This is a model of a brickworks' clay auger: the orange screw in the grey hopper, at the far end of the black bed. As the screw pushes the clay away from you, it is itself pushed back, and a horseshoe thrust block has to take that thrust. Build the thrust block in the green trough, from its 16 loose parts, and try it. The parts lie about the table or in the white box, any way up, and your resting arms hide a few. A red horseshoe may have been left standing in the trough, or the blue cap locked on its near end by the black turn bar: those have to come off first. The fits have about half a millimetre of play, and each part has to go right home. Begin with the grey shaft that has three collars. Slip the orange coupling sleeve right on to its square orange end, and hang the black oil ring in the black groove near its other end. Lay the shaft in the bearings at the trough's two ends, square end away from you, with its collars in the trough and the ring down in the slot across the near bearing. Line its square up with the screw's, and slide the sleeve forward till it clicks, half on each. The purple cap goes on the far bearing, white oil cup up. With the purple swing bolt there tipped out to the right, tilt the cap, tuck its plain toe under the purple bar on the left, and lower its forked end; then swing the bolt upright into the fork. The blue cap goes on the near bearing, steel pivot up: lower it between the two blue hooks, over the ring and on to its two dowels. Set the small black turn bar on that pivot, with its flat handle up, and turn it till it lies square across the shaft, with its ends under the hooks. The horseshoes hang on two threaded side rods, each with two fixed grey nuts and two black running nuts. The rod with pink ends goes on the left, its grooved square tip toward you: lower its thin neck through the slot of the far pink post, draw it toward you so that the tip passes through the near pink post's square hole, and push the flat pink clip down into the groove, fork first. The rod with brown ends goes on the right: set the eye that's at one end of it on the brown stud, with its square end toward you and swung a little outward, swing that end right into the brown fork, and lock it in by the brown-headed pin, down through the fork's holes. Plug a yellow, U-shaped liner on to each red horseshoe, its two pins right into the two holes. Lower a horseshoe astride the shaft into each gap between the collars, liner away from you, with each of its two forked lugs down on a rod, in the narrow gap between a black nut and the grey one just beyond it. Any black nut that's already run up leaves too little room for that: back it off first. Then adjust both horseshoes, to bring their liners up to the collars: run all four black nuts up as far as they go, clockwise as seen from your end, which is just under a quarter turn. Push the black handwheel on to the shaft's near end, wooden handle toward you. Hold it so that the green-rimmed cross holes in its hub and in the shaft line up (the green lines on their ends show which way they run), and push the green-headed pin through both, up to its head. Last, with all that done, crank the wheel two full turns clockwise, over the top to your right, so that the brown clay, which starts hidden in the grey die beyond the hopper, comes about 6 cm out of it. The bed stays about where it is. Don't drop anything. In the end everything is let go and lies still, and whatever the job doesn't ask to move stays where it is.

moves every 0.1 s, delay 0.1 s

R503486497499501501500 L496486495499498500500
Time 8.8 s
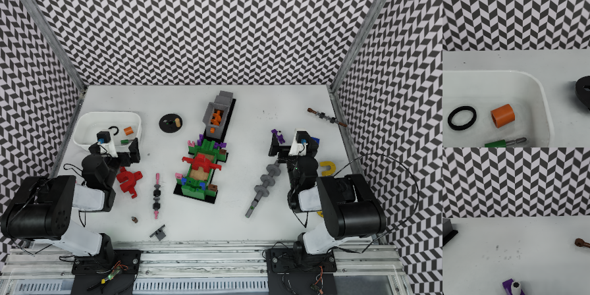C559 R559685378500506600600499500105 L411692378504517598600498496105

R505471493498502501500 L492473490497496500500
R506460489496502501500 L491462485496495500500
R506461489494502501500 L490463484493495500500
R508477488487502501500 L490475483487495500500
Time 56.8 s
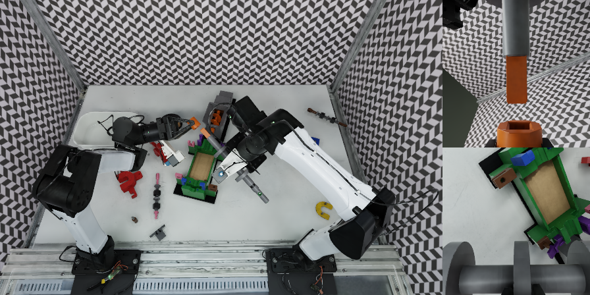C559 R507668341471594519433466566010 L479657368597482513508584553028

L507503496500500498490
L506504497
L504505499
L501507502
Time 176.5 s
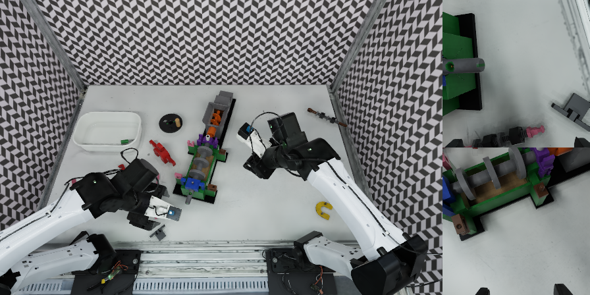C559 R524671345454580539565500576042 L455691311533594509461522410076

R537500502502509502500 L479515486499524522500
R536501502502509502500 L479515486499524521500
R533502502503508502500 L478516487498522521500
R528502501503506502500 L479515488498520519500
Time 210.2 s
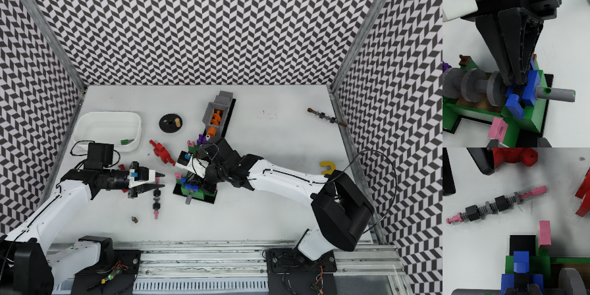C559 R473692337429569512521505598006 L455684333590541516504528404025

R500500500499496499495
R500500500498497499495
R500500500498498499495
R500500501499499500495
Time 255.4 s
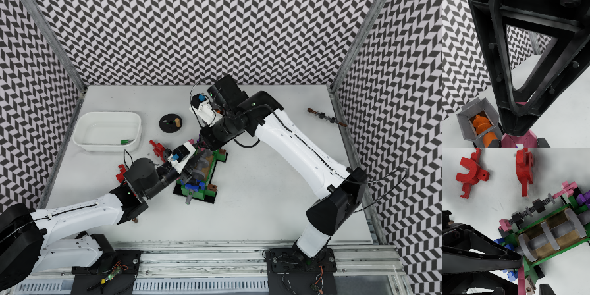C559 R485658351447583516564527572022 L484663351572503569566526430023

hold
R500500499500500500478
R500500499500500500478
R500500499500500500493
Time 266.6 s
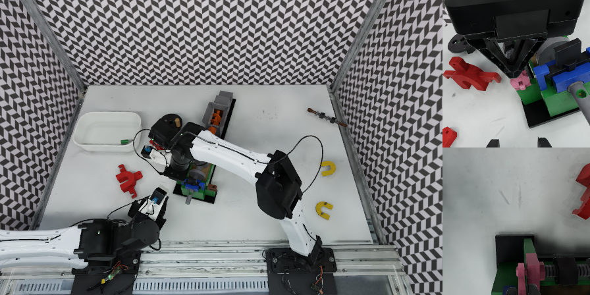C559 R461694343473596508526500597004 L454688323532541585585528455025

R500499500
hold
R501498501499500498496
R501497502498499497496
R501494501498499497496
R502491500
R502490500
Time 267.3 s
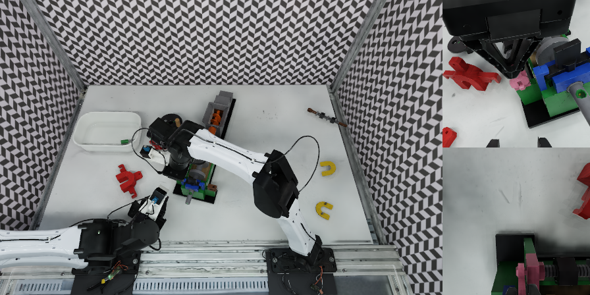C559 R461693343475597506526501597004 L455688323532541585585528455025

R502488500
R501487500500500500496
R501487500501500501496
R501489500
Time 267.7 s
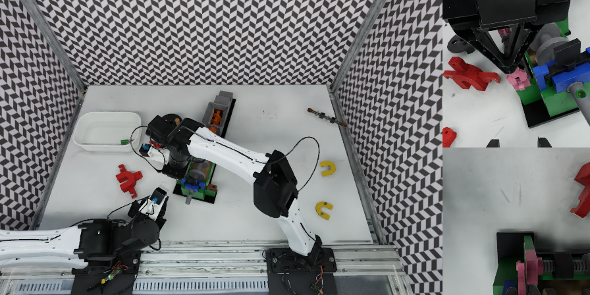C559 R460691343475597506526500597004 L455688323532541585585528455025

R502491500
R502491500
R501491500
R501491501
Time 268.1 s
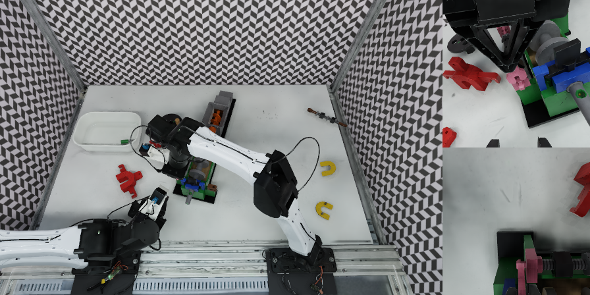C559 R461691343475597506526501597004 L455688323532541585585528455025

R501491501
R500492501
R501494501
R501495500
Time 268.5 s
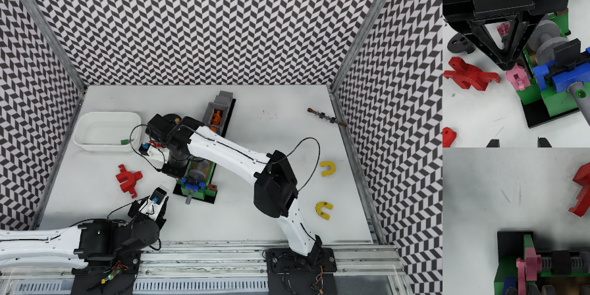C559 R461690343475597506526500597004 L455688323532541585585528455025

R501496500
R501496501
R500496501
R500496501
R500496501
R500497501
R500497501
R500497501
R500497501
R500497501
R500498501
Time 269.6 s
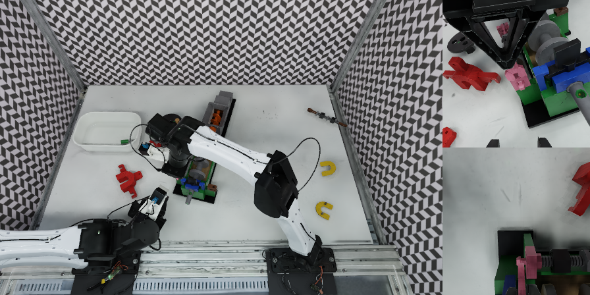C559 R461689343475597506526500597004 L455688323532541585585528455025

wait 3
R500503501
R500506501
R500508500
R500508500
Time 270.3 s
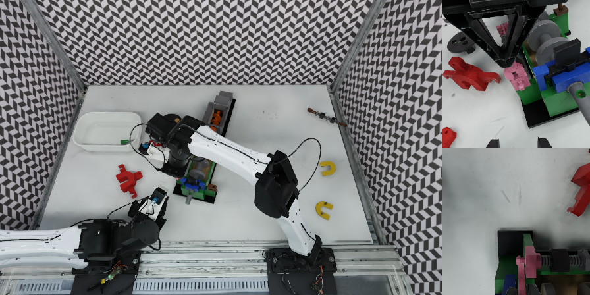C559 R460689343474596507526500597004 L455688323532541585585528455025

R501508500
R501507500
R502507500
R502507500
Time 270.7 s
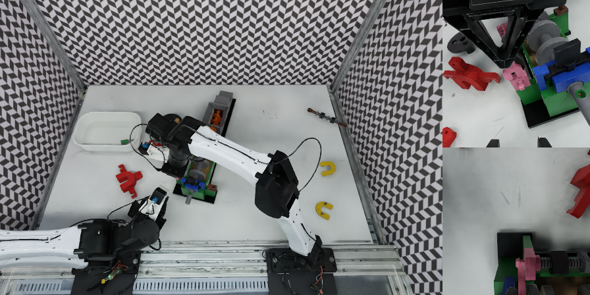C559 R460690343474596507525500597004 L455688323532541585585528455025

R501506499
R500503500
R500502500
hold
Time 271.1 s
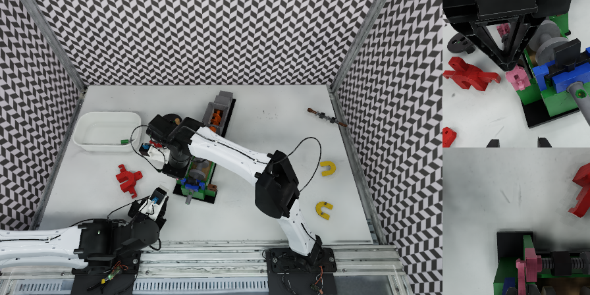C559 R460690343474596507525500597004 L455688323532541585585528455025

hold
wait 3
R500503501
R499506502
R499506502
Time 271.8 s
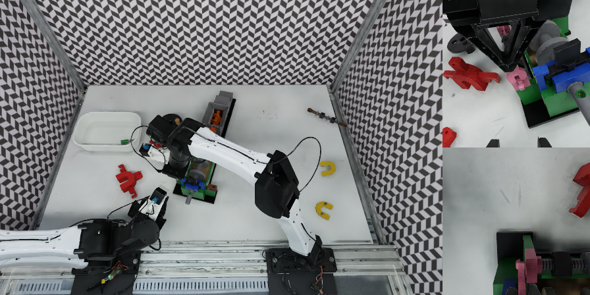C559 R461691343474596507526500597004 L455688323532541585585528455025

R499508502
R499510501
R499510501
R499509501
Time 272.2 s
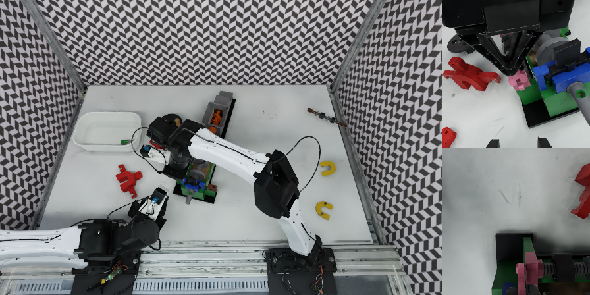C559 R461693343475596507525500597004 L455688323532541585585528455025

R498509501
R498509500
R500500500
hold
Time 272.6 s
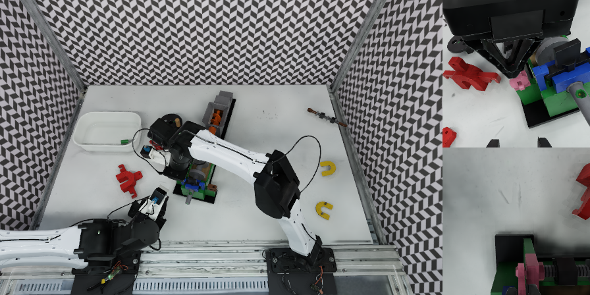C559 R461694343474596507525500597004 L455688323532541585585528455025

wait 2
R500497500
R501494500
R501492500499500498496
R501491500
R501491499
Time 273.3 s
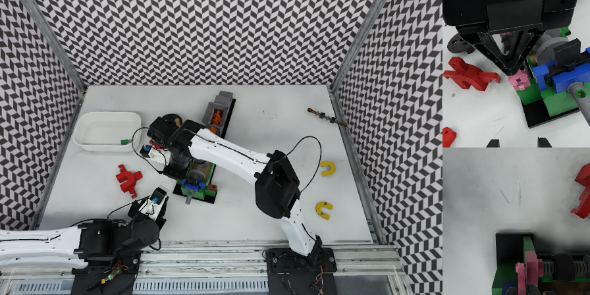C559 R460690343473596508525499597004 L455688323532541585585528455025

R502498498
R502501498498500497496
R501500499
R500502500
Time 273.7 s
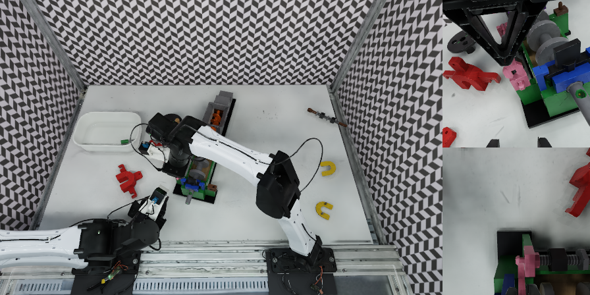C559 R461687343473596508525499597004 L455688323532541585585528455025

R500505500
R500508500498501498496
R500509500498501498496
R500509500
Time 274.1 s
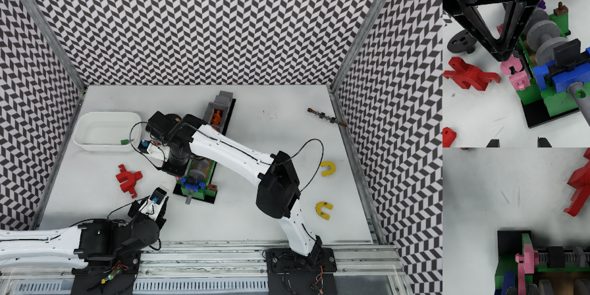C559 R461686343473596508525499597004 L455688323532541585585528455025

R500509499
R500509499
R500509500
R500507500
R500504499
hold
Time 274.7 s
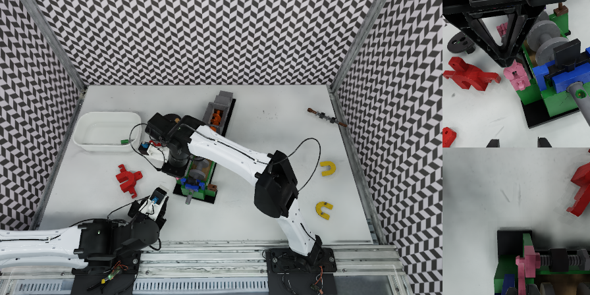C559 R461689343475597506525500597004 L455688323532541585585528455025

R500498500
hold
hold
hold
R499498500
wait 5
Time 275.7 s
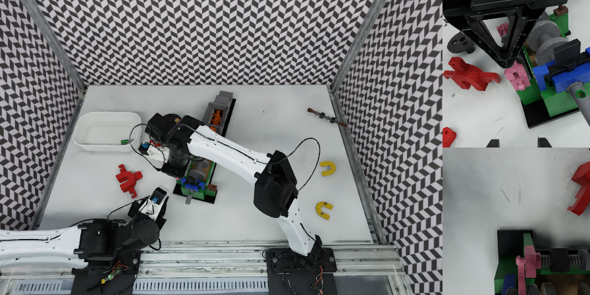C559 R461689343475597506526500597004 L455688323532541585585528455025

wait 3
R500503499
R500506500
R500507500
R500507500
R500506500
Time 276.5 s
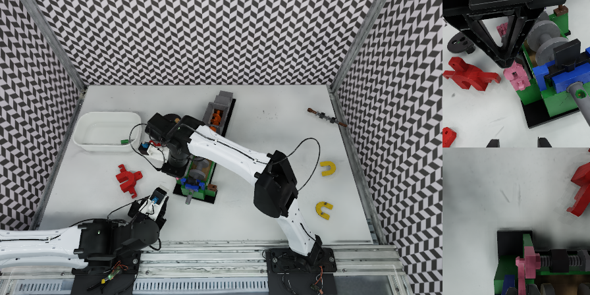C559 R461689343475597507526500597004 L455688323532541585585528455025

R500505500
R500505499
R500504499
hold
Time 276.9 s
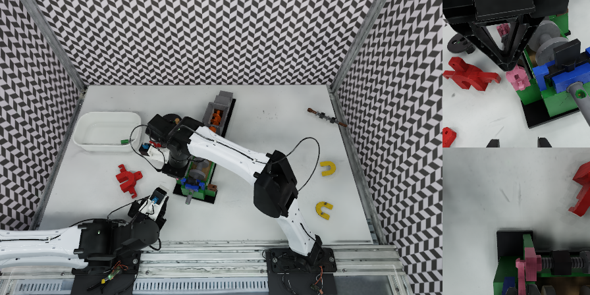C559 R461691343476597506526500597004 L455688323532541585585528455025

R499498500
R500498500
R500498499
R501498499
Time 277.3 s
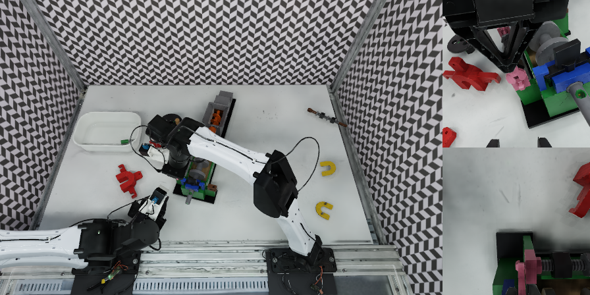C559 R461691343475597506526500597004 L455688323532541585585528455025

R501497499
R501498500
R500497500
R500497500
R500497500
R500497500
R500497500
R500497500
R500498500
R500498500
R500497500
R500498500
R500498500
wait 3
R500502501
R499505502
R499506502
R499508502
R499511503
R499512503
R500514502
R500515502
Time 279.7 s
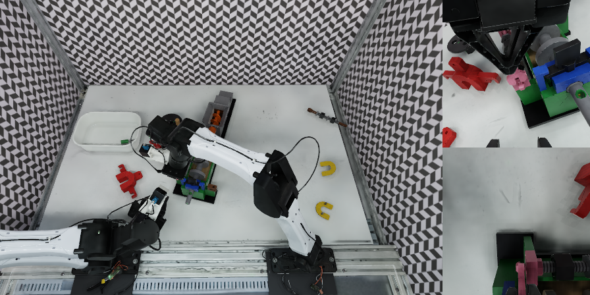C559 R460693343475597506526500597004 L455688323532541585585528455025

R500515502
R500513502
R500514502
R501515502
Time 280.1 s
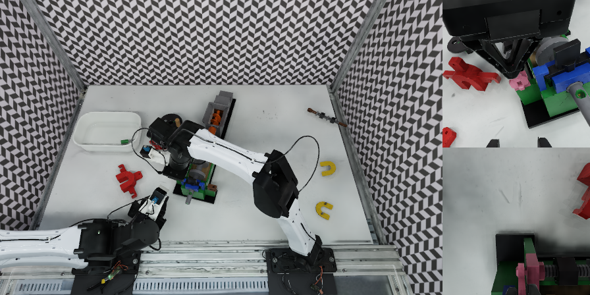C559 R461694343474596507526500597004 L455688323532541585585528455025

R501514502
R500514502
R500514502
R500515502
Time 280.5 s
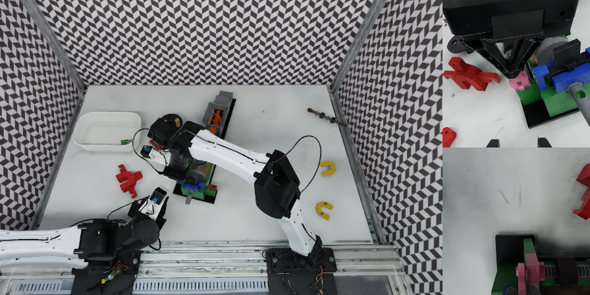C559 R461694343473596507526500597004 L455688323532541585585528455025

R500514502
R500514502
R500500500500500500497
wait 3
R500498501499500498497
R501496501499500497496
R501493501499500497497
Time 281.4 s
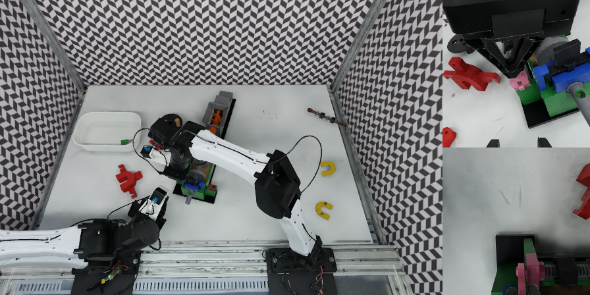C559 R460691344472596507526500597004 L455688323532541585585528455025

R502496500498500497496
R503502498498500495497
R503503498498500496497
R502502499498500496496
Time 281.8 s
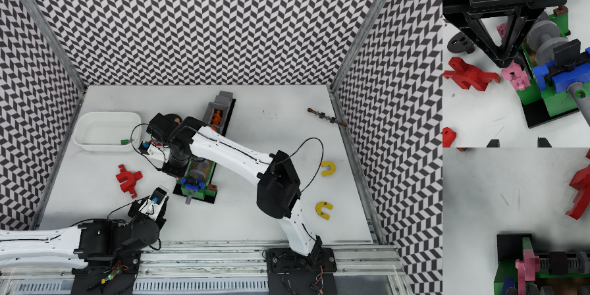C559 R460688344472596508526500597004 L455688323532541585585528455025

R502502500498500497496
R501503500499500497496
R501506500499500497496
R502507500498500497496
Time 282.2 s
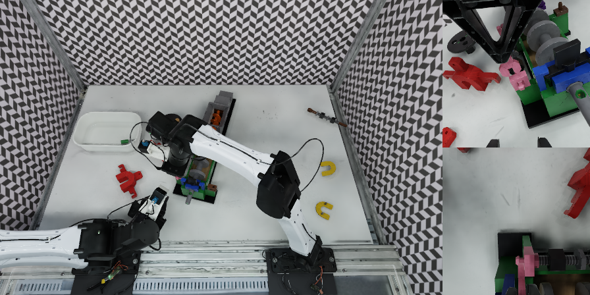C559 R460687343472596508526500597004 L455688323532541585585528455025

R501507500498500497496
R501507500498500497496
R501507500499500497496
R501507500
R501506500
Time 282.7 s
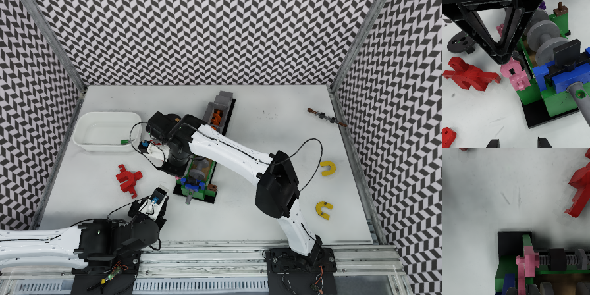C559 R460688343474596506526501597004 L455688323532541585585528455025

R501504500
hold
hold
hold
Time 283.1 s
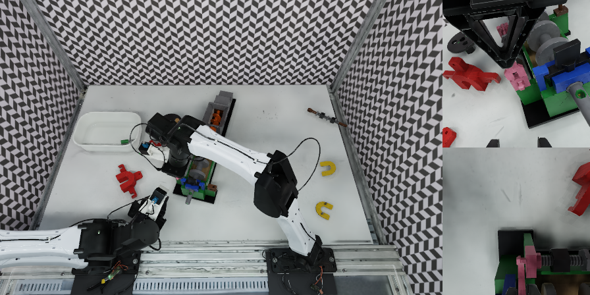C559 R461689343475597506526501597004 L455688323532541585585528455025

R499502501
R499505501
R499508502
R499509502
R499512501
R500514501
R500512501
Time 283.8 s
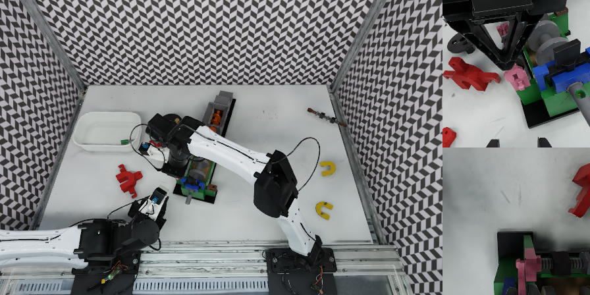C559 R460691343475597506526501597004 L455688323532541585585528455025

R500509503
R499506504
R501504504
R503502505
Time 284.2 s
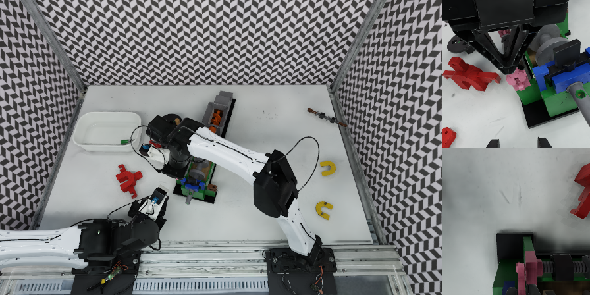C559 R460692344475597506526501597004 L455688323532541585585528455025

R503502505
R502502504
R501502502
R501502502
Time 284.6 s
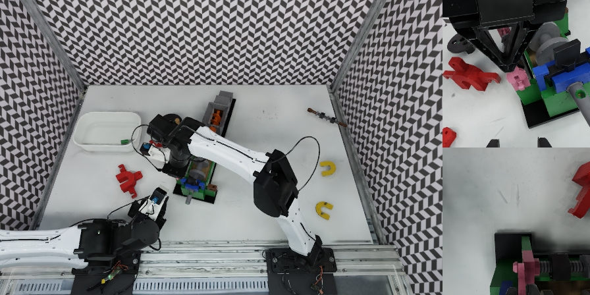C559 R461692344475597506526501597004 L455688323532541585585528455025

R501502503
R501502503
R501502502
R501502502
R501502502
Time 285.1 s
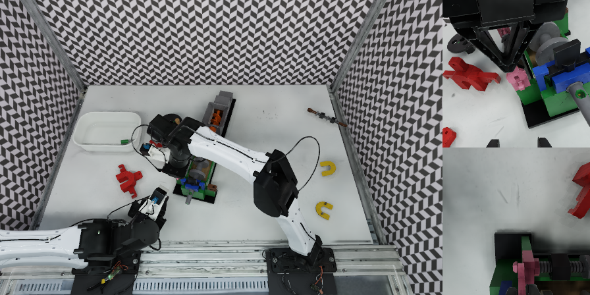C559 R461692344474596506525501597004 L455688323532541585585528455025

R501502502
R501502502
R500502501
R500502501
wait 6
R501504501
R502506501
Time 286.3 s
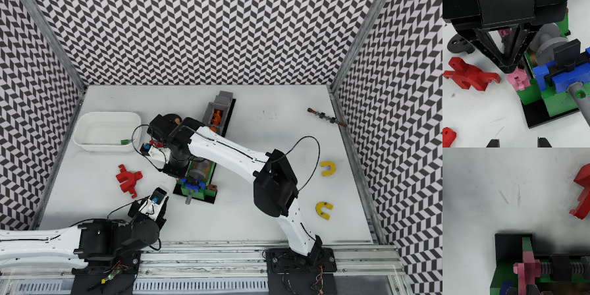C559 R460692344474596505525501597004 L455688323532541585585528455025

R502506501
R500503501
R500502501
R501504501
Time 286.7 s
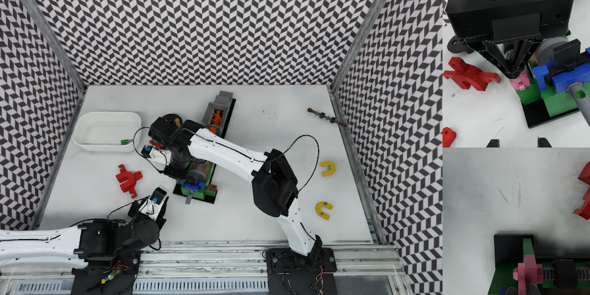C559 R461695344475597505525502597004 L455688323532541585585528455025

R500505501
R500504501
R500504501
R500504501
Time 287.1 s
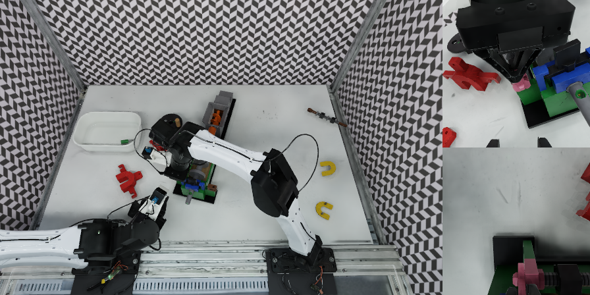C559 R461697344474597505525502597004 L455688323532541585585528455025

R500504501
R501504501
R500504501
R500504501
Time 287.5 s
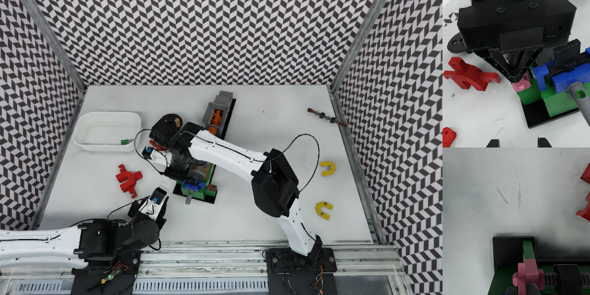C559 R461697344474596505525502597004 L455688323532541585585528455025

R500504501
R500504501
R500504501
R500501501
R500499501
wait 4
R500499500501500500514
R500499501501500500508
R500499500500500500505
R499498496
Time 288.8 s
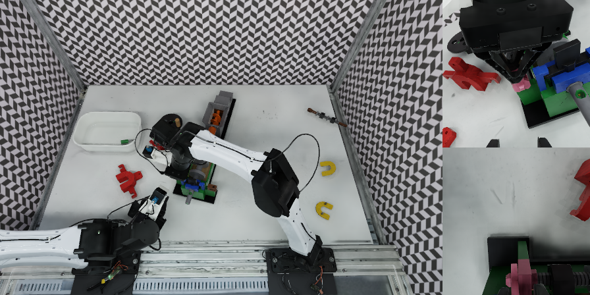C559 R461697345474596506526500597012 L455688323532541585585528455025

R499498497
R499498497
R499498497
R499498497
R499498497
R499498498
R499498498
R499499499
hold
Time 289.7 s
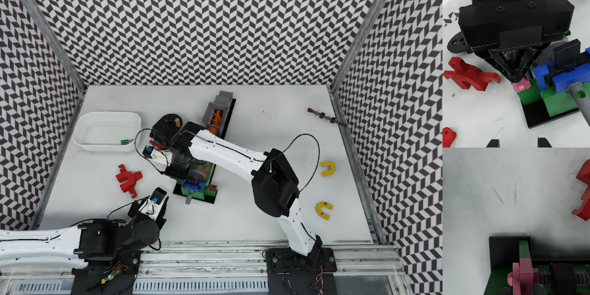C559 R461697345475596506526501597012 L455688323532541585585528455025

hold
hold
R502488499500500500527
R505476498500500500527
